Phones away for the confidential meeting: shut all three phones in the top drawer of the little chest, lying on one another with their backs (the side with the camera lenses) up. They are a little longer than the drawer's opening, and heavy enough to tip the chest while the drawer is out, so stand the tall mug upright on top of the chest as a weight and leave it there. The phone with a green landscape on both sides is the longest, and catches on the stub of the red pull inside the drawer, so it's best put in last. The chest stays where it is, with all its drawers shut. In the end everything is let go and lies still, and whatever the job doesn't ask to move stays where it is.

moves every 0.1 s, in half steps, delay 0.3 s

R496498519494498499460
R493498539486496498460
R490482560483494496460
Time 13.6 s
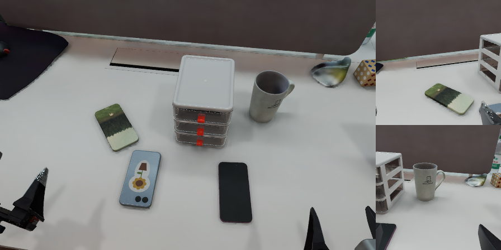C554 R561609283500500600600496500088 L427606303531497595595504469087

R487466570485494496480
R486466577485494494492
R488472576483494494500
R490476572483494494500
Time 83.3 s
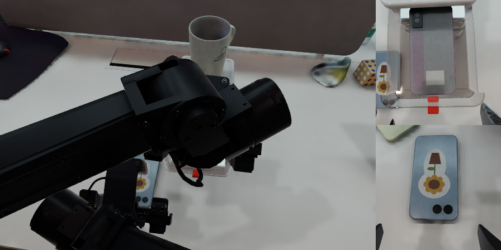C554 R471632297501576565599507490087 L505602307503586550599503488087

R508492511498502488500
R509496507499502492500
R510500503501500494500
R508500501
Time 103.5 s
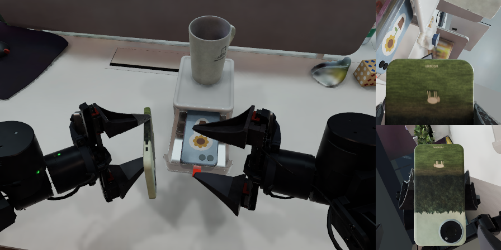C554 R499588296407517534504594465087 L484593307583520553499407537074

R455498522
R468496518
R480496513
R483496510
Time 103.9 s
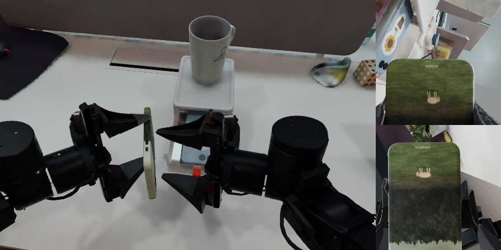C554 R487593299406516531504594465087 L484593307583520553499407537074

R491494507502502502468
R497494504502502502468
R500496502502502500479
R500498502500502500482
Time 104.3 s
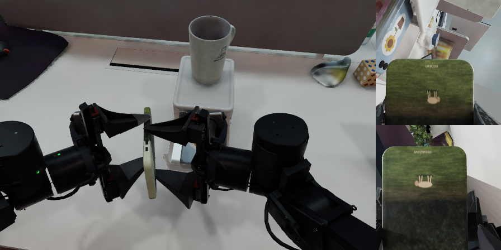C554 R483593301407515532504594466081 L484593307583520553499407537074

R500498502500502500482
R498498502500502500482
L502496500502500500514
L502496500502500500514
L500498500502498500512
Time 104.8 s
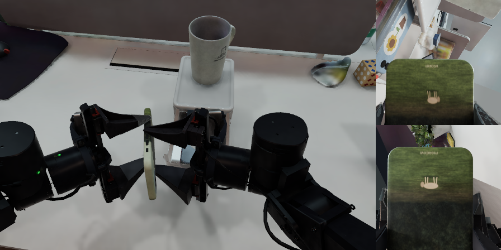C554 R483592301407515532503594466074 L484594307583521552500407537074

L500508498
L500508498
L500508498
L500508498
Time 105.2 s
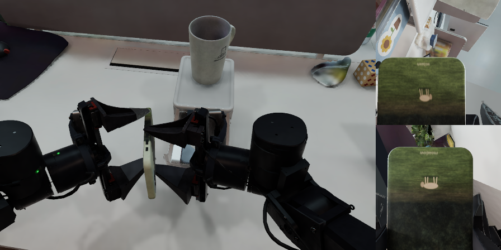C554 R483593301407515533503594466074 L484592308582519554498407536087

L493508491
L486510486
L469506476
L453504468
R502498500504498483490 L465508479
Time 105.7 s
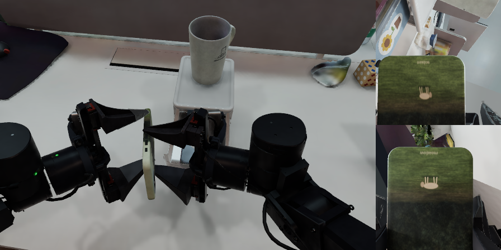C554 R483593301407515533503594466074 L484592307582518554497407536088

R504498499506494469490 L487522492495500507500
R506502497509492458490 L498526498493502507500
R505506493508492457490 L498522500495500505500
R507510491508492455490 L500520500495500505500
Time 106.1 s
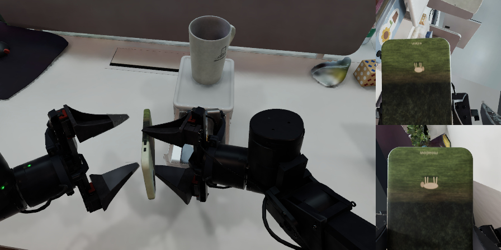C554 R483593301408521532509593466074 L478589302583515554495406534088

R507512493506492453490 L500518500495500505500
R509514495506492453490 L498514500
R511514494506490455490 L498508502
R514514496504490455490 L500504502
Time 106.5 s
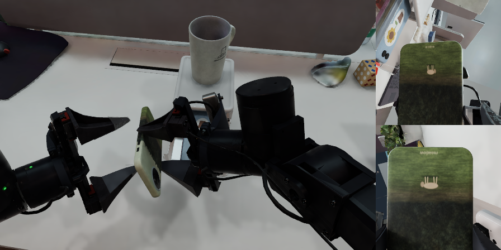C554 R484592301415543530535589471074 L478591302583517553497406535088

R516512498504492455490
R518512500506492455490
R520514501506492453490
R525516507504492453490
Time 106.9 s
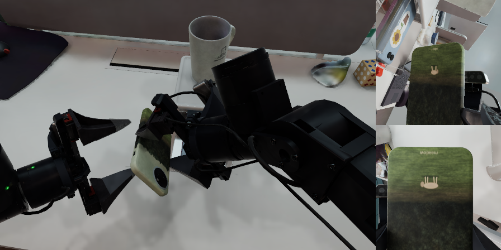C554 R485593302428564528559577476074 L478592302583519553498407537088

R529520508504494453490
R534522512504494453490
R536522513504494453490
R541526519504494453490 L479496507
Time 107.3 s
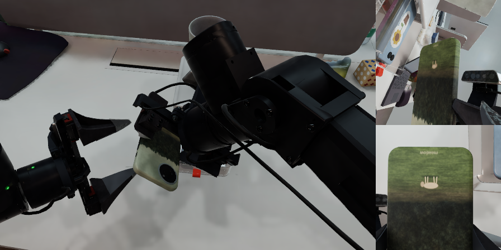C554 R489594304448580529579558481074 L478592302583519553498407537088

R543530520504496453490 L456492516
R543532522502496455490 L451492523
R541530521501496460490 L461494521
R536524515501498466490 L470494516
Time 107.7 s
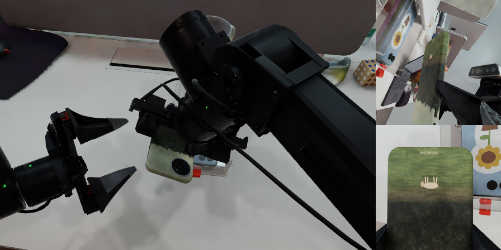C554 R494597308470590530592536486074 L475592303582519553497407537088

R532522512502498471490 L485496508
R527518508501498478490 L496498501
R523516507499498480490
R521512505500500482490
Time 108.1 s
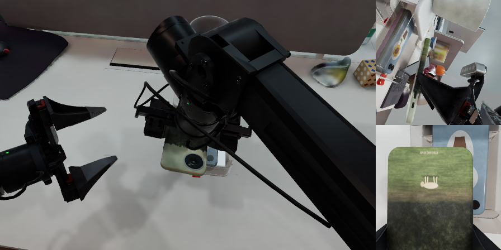C554 R499602313489594531598516488074 L468591307582519553497407537088

R523512503500500484490
R521512503500500484490
R521512503500500484490
R520512501500500484490
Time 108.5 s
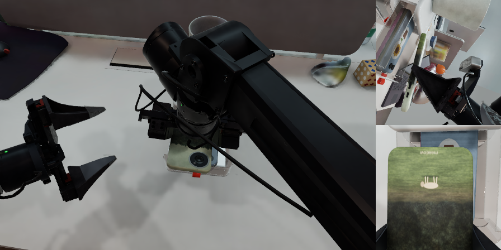C554 R502605315497595532599507488074 L468591307583519553497407537088

R516506498500500488490
R514502496499500490490
R512502496499500492490
R511502494499500492490
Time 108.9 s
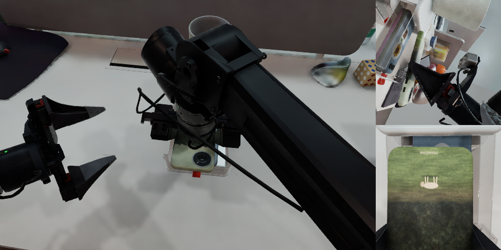C554 R503607316502595533599502489074 L468591307583519553497407537088

R511500494499500494490
R509500495
R506500497
R504498499
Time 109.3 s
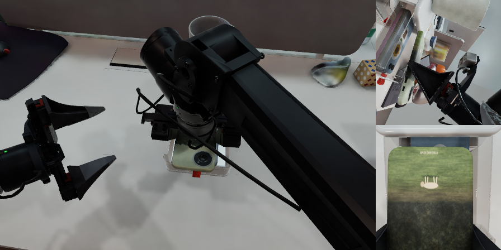C554 R504607316503594533599500489074 L468591307583519553497407537088

hold
hold
hold
hold
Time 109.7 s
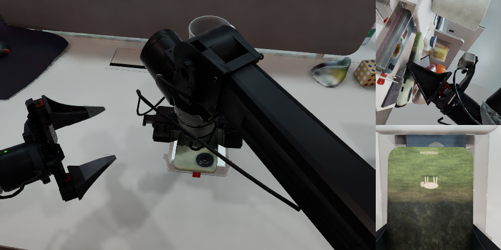C554 R504607316505595532599499489074 L468591307583519553497407537088

R503508506498500500490
R504520512496500501490
R502530512
R498542512
R494534515
R492520519
R494512527
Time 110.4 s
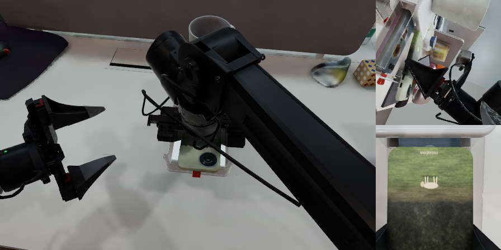C554 R506610317506595531599497488074 L468591307583519553497407537088

R494510531
R496510533
R500510532500498502490
R499510524504498501490
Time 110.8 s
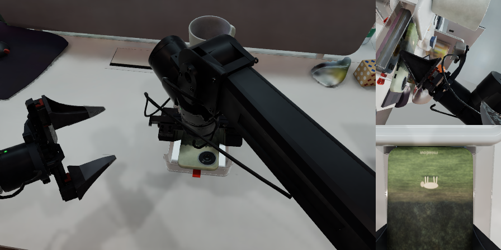C554 R506613321506595531599498489074 L468591307583519553497407537088

R496510517506500501490
R494514513510500501490
R496510513516500500490
R495506511516500500490
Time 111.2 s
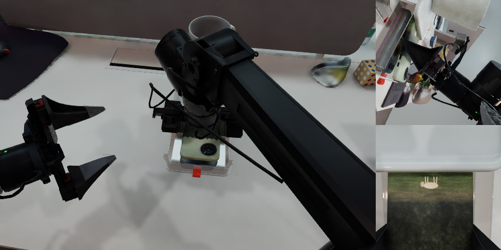C554 R507615326506595532599498489074 L468591307583519553497407537088

R495506511516500500490
R495504509512500500490
R495502507508500501490
R495500507504500501514
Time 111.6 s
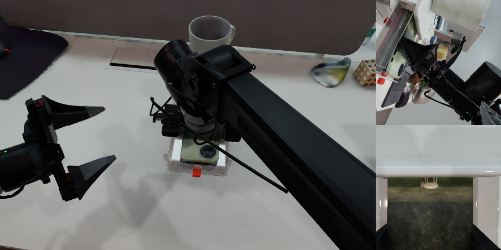C554 R507617327507592538599497488074 L468591307583519553497407537088

R495500505504500501506
R495500505
R494502501
R496504499
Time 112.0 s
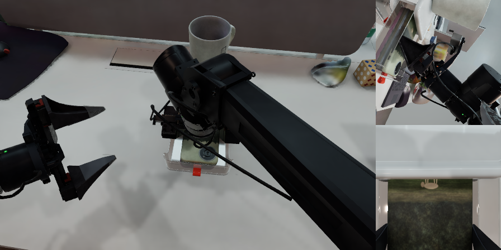C554 R507617327507590542599498488079 L468591307583519553497407537088

R498506498
R498506498
R498496498
R498488500
R499468494498498500505
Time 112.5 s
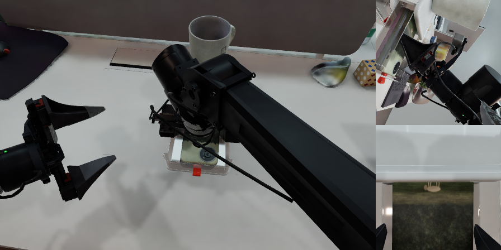C554 R506617328507590544599498488080 L468591307583519553497407537088

R500458488496498501505
R496452452498500500506
R491452420502500498500
R492462426
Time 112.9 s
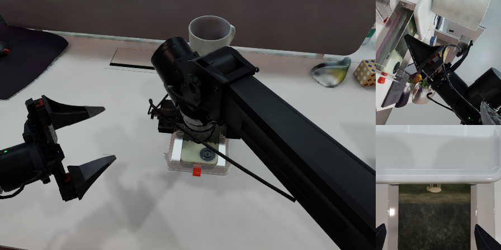C554 R506612328506589545599499488083 L468591307583519553497407537088

R500474456
R507494477
R508498481
R502494482
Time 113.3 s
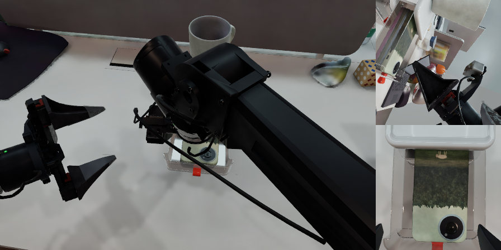C554 R503604317505589546600499491087 L468591307583519553497407537088

R504492483502502500500
R504494483
R504492485
R501494490
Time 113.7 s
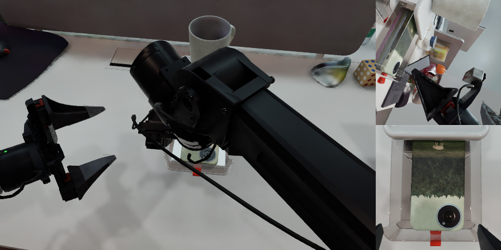C554 R504603313506589546599499490087 L468591307583519553497407537088

R503498494
R506500497
R506500499
R506500499
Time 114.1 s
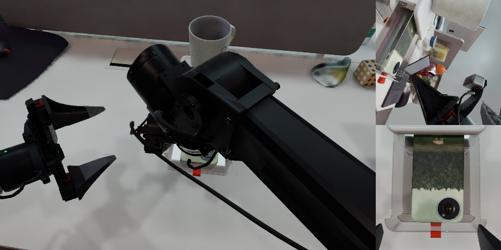C554 R503602311505588547599500490087 L468591307583519553497407537088

R506500499
R504500499
hold
hold
hold
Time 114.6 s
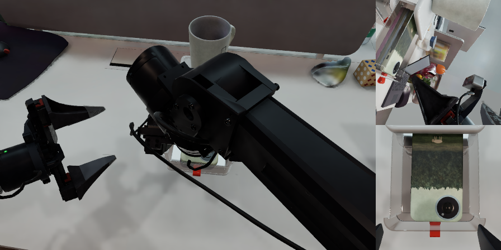C554 R504602311506588547599499489087 L468591307583519553497407537088

hold
R500510482510500499466
R497520462518500498466
R488530459524500499478
R486538470526500500495
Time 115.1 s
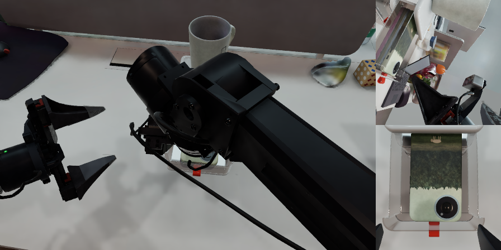C554 R504602310507588547599498489081 L468591307583519553497407537088

R490550489524502501500
R490552501524502501500
R492542517517502504500
R493532525511500505500
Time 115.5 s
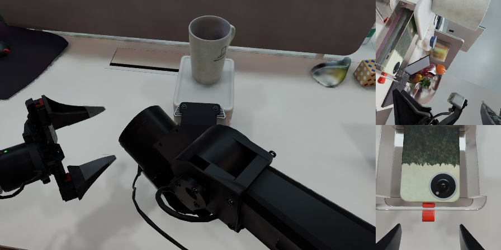C554 R504610302509582557599496489053 L468591307583519553497407537088

R494516531506500503500
R498510531
R500504546
R501500564
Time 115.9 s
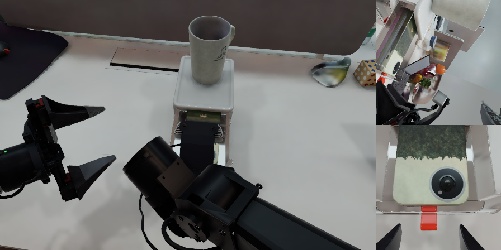C554 R504617304509577564599498488053 L468591307583519553497407537088

R500498575
R500500575
R498500573
R498500573
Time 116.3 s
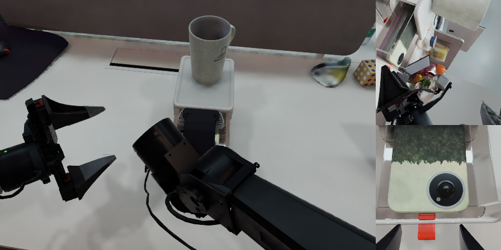C554 R506618312510576564599498487053 L468591307583519553497407537088

R500500573
R500502573
R498502561
R496502547
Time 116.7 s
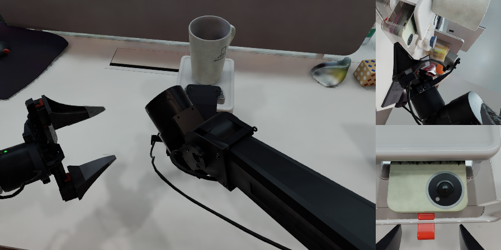C554 R507618325511576564599497487053 L468591307583519553497407537088

R494502531
R493502521
R494502513
R493502509
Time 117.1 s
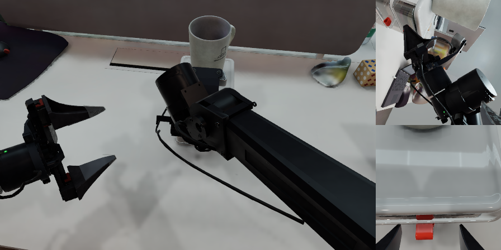C554 R509618335511576564599498486053 L468591307583519553497407537088

R491498495
R489496481
R490472455500498502535
R486444437502498502535
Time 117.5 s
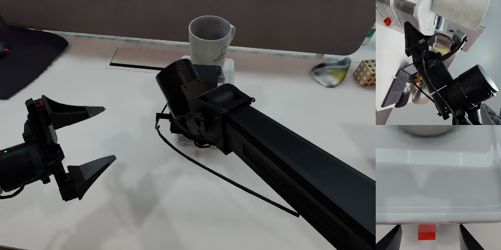C554 R508618337510577563599497487053 L468591307583519553497407537088

R487416435502500502523
R492404439500500502505
R497438462
R500476484
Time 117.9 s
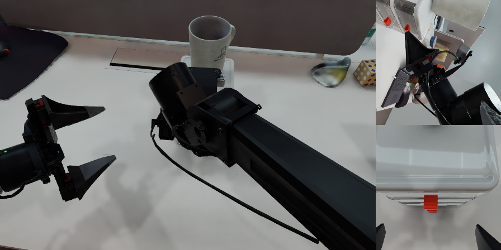C554 R506612328509576564599498489085 L468591307583519553497407537088

R500504498
R498506500
R496504503
R496504503
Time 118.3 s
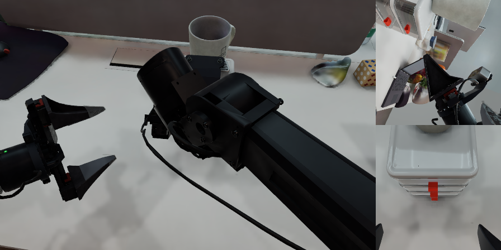C554 R506601322508576564599499489087 L468591307583519553497407537088

R496504503
hold
hold
hold
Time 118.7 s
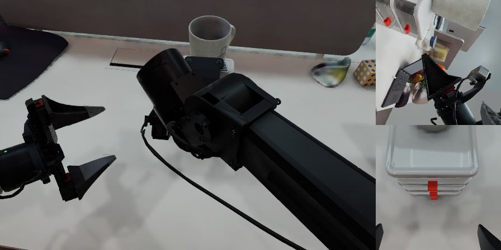C554 R506602322509577564599498489087 L468591307583519553497407537088

hold
hold
hold
hold
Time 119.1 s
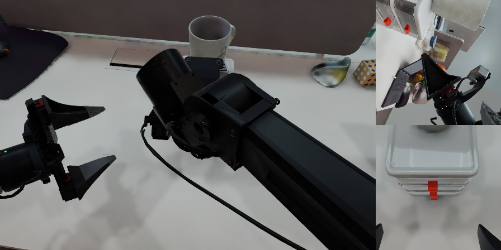C554 R506602322509577564599498489087 L468591307583519553497407537088

hold
hold
hold
hold
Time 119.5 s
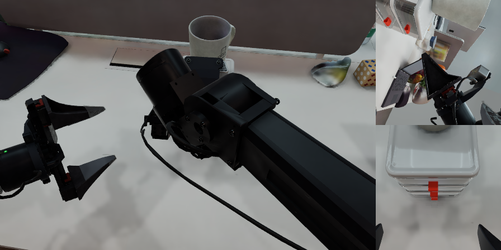C554 R506602322508576564599498489087 L468591307583519553497407537088

hold
hold
hold
hold
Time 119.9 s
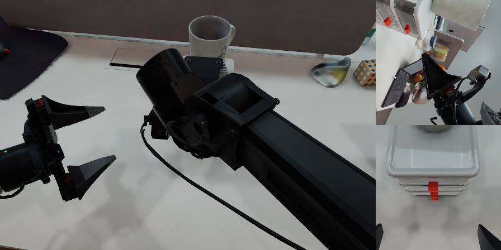C554 R506602322508576564599499489087 L468591307583519553497407537088

done
